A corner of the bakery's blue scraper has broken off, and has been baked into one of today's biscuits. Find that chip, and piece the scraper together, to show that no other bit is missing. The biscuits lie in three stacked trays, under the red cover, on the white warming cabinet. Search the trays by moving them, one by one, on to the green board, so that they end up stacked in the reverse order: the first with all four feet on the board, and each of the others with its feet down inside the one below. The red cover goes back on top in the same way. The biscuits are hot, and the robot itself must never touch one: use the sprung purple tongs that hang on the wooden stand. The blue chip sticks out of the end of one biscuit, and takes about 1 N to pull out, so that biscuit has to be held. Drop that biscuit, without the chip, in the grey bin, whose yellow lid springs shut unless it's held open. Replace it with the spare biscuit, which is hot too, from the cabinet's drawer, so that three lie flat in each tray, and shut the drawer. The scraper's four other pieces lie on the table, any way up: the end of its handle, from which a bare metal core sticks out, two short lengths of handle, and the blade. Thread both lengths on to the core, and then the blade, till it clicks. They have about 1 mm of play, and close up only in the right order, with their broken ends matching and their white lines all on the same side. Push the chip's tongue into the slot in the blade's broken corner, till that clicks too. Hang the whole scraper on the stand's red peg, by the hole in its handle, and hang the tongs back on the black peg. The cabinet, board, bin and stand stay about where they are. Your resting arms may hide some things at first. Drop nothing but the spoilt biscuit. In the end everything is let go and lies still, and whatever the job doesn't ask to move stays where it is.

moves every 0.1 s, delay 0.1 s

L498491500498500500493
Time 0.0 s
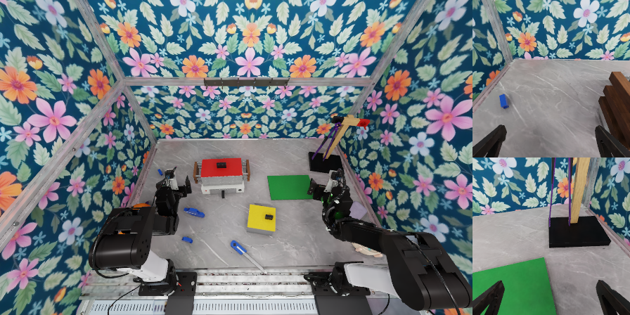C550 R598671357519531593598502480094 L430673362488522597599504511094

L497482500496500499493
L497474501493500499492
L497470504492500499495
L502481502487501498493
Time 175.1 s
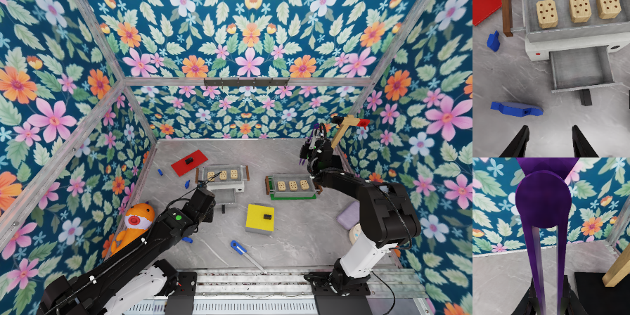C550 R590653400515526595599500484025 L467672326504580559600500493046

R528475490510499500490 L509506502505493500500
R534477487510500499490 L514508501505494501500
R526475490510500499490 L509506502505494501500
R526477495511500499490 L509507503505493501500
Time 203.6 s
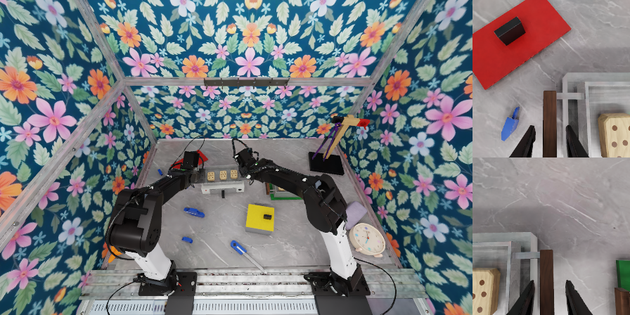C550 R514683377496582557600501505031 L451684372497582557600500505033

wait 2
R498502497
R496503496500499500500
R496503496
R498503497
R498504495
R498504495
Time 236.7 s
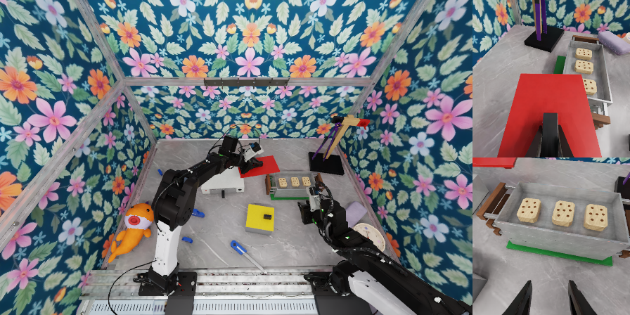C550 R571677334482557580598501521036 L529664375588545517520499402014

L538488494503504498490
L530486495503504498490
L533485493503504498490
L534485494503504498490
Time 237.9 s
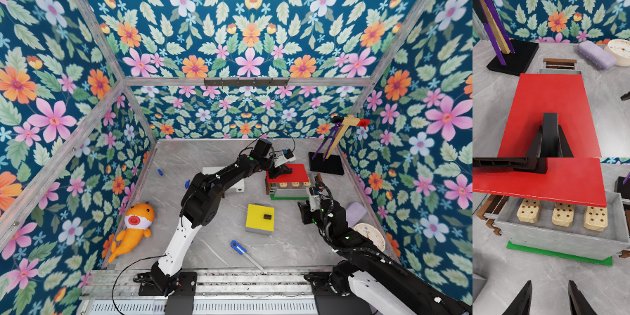C550 R571677334482557580598501521036 L561666365590544503504499400014

L526495497502503498490
L522494497502502498490
L518495497502502498490
L513495498502501498490
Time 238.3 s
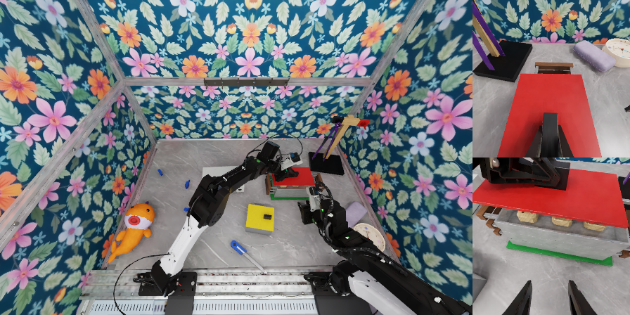C550 R571677334482557580598501521036 L568669363589545500500499400014

L510495501503501497490
L508495502503500497490
L507490503503500497490
L507489504504500496490
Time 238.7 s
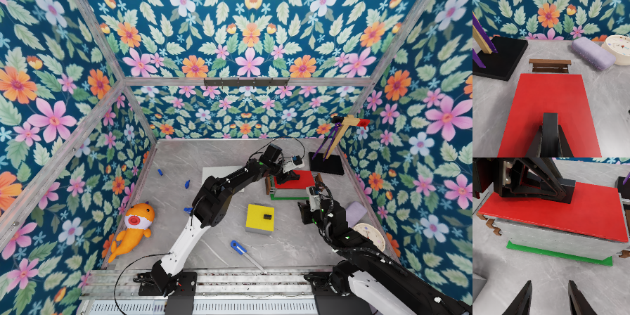C550 R571677334482557580598501521036 L570673362589546498500497400014

L506489504504500496490
L506490504504501495490
L505493504504501496490
L505492503504501496490
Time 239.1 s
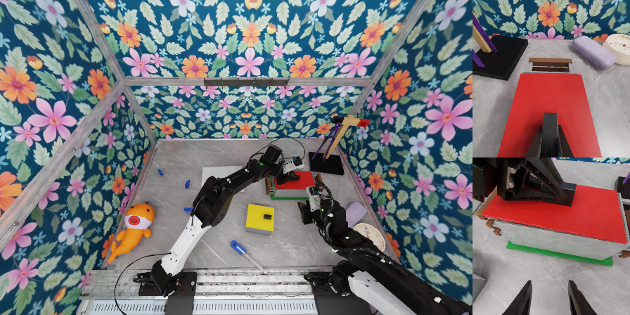C550 R571677334482557580598501521036 L571674362589546499500498400014

L504492502503501496490
L504491502503500497490
L504491502503500497490
L503491502503501497490
L503491502503501497490
L503491502503501497490
L503491502503501497490
L503491502503501497490
L503491502503500497490
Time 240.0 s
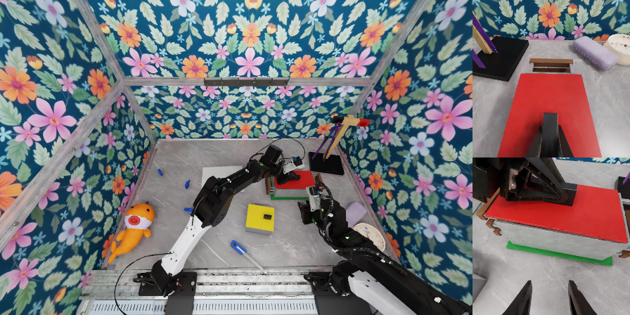C550 R571677334482557580598501521036 L571674362589545499500498400014

L503491501502500497490
L503492501502500497490
L502494500
L501495500
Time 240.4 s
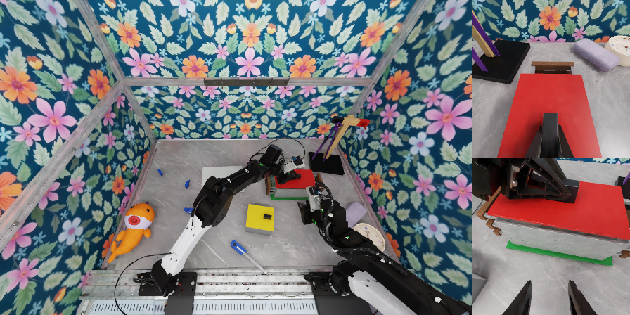C550 R571677334482557580598501521036 L572673363590544500500500400014

L501496499
L500497499
L500497499
L500497498
L500497499
L500497498
L500498498
L500497498
L500497498
L500498498
L500498498
L500498498
L500498498
L500497498
L500497498
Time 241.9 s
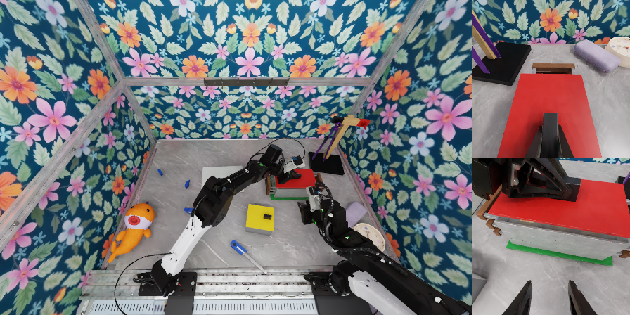C550 R571677334482557580598501521036 L572673363590543500500501400014

L500496499
L500495499
L500495499
L502495497
L503495496
L503495496
L502495497
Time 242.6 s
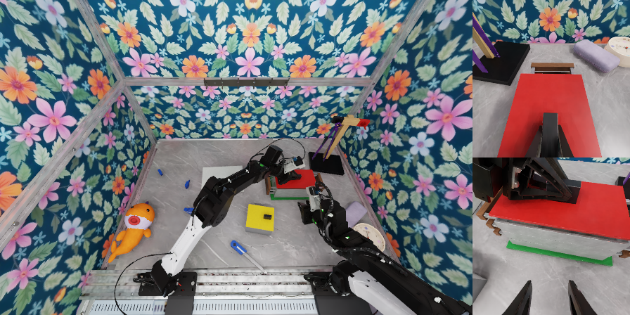C550 R571677334482557580598501521036 L572673362590543500500500400014

L500497499
L499499501
L499501501
L500501501
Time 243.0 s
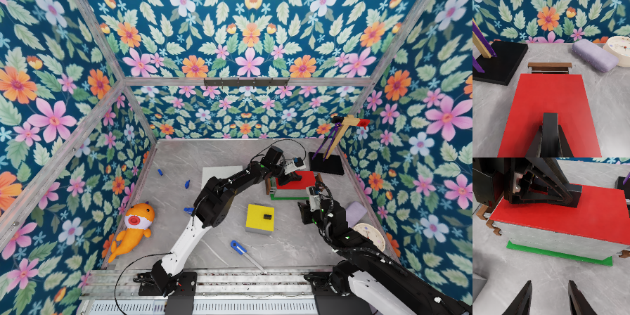C550 R571677334482557580598501521036 L573674361590543499499500400014

L500502501
L499504501
L499503501
L499503501
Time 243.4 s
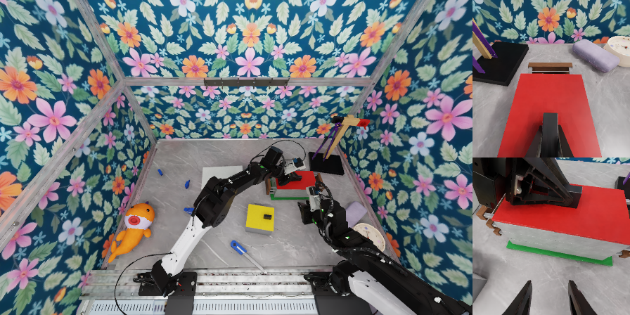C550 R571677334482557580598501521036 L573674362591542500499501400014

L499502501
L499502501
L499502501500500501523
L499502501500500501523
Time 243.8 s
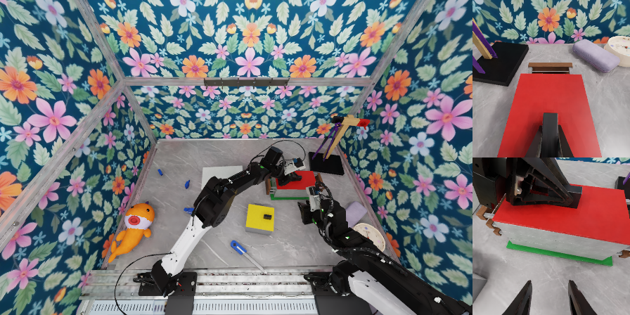C550 R571677334482557580598501521036 L573674362591542500499501400015

L499502501500500501520
L499502501
L499502501
L499502501
L499502501
L499502501
L499503500
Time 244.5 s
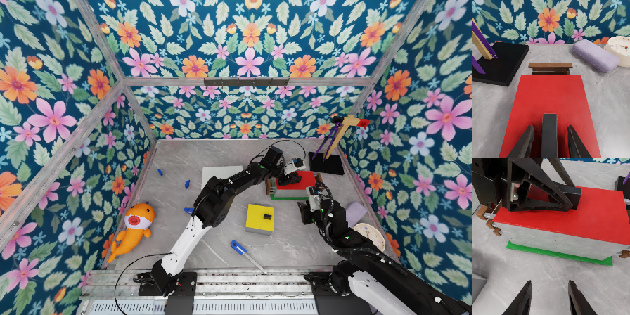C550 R571677334482557580598501521036 L573674362591542500499501400036

L499503500
L499504500
L499503500
L499503500
L499503500
L499502500
L499502501
L499502501
L499502500
L499502500
L499503500
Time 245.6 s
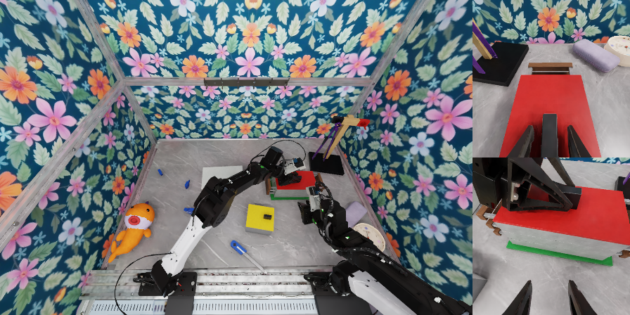C550 R571677334482557580598501521036 L573674362591542500499501400036

L499502500
L499502500
L499502500
L499502500
L499502500
L499502500
L499502500
L499502500
L499502500
L499502501
L499502501
L496493502499499500508
L493483503499499500508
L492473502500499500509
L492461502500499499505
L489448502502500498500
